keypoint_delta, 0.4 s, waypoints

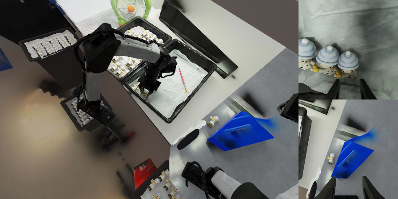R 424 401 154, 24 89 40, 85 1 -53, 43. L -18 661 354, -26 93 -27, 88 11 -46, 33. Camera 715, 0 90 43, 100 0 0

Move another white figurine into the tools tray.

R500500500504500498496500503 L495508492498500504506502499
